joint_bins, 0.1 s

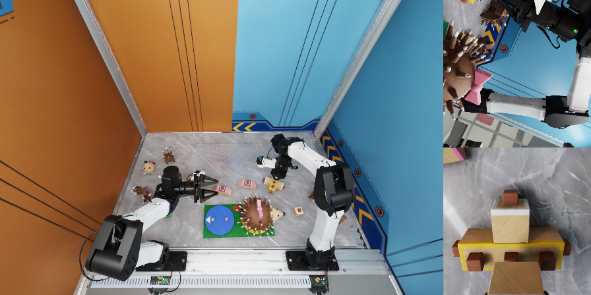R joints 13 111 88 -65 0 -52, 359 -218 85, 2 0 -100, 91 -42 2, 31. L joints -13 75 26 32 71 -99, 234 84 204, 9 -99 -9, 42 -5 91, 56. Camera -124 56 884, 65 0 -76, 0 -100 -1

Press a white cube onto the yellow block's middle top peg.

128 128 128 128 128 128 0 128 128 128 128 128 128 146
